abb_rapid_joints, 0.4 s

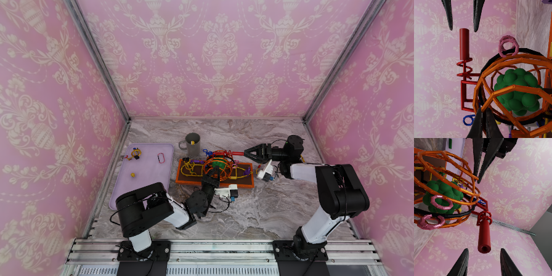R joints 6 99 43 56 -82 -110, 328 -111 219, 6 100 -1, -33 3 94, 37. L joints -62 99 23 81 -40 93, 271 19 182, 92 -38 5, 6 -1 -100, 5. Camera -120 58 882, 63 0 -78, 0 -100 0
T_ROB_R: MoveAbsJ [5.9,99.1,42.6,56.0,-82.3,-110.0], vmax, fine, tool0;
T_ROB_R: g_MoveTo 36.5;
T_ROB_L: MoveAbsJ [-61.6,99.5,23.2,80.5,-39.9,93.1], vmax, fine, tool0;
T_ROB_L: g_MoveTo 4.9;

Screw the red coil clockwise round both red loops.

T_ROB_R: g_MoveTo 37.3;
T_ROB_L: MoveAbsJ [-62.2,101.7,25.2,80.6,-40.2,93.1], vmax, fine, tool0;
T_ROB_L: g_MoveTo 0.0;
